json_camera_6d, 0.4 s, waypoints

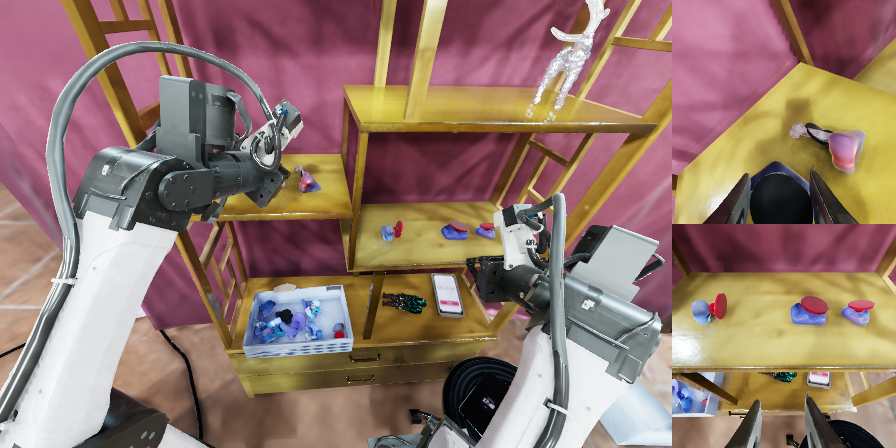R 262 70 475, -9 -19 98, 100 -4 8, 29. L -109 -101 468, 27 -26 93, 75 66 -3, 40. Camera 724, 3 -78 -63
{"right": {"position": [0.262, 0.070, 0.475], "rotation": [-0.022, -0.982, -0.189, 0.996, -0.038, 0.083], "gripper": 0.029}, "left": {"position": [-0.109, -0.101, 0.468], "rotation": [0.601, -0.706, -0.373, 0.752, 0.658, -0.034], "gripper": 0.040}}

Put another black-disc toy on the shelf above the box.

{"right": {"position": [0.262, 0.070, 0.475], "rotation": [-0.022, -0.982, -0.189, 0.996, -0.039, 0.084], "gripper": 0.029}, "left": {"position": [-0.112, -0.097, 0.476], "rotation": [0.599, -0.715, -0.362, 0.761, 0.649, -0.023], "gripper": 0.066}}
